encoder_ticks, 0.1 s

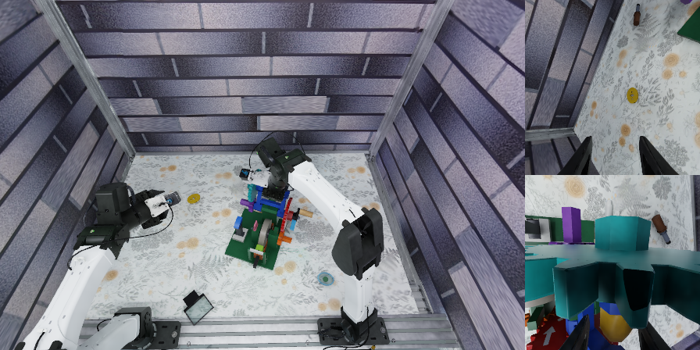R joints 32 111 109 -67 5 -43, 387 -78 202, 34 12 -93, 91 -29 30, 46. L joints 2 58 50 -27 18 67, 325 263 244, 78 -29 -55, -63 -38 -68, 46. Camera -115 -36 903, 63 -1 -78, -2 -100 0
2417,3311,3285,1288,2103,1553,46,2070,2713,2620,1740,2257,2809,46

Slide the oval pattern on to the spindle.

2423,3289,3330,1242,2104,1559,47,2070,2713,2620,1740,2257,2809,45
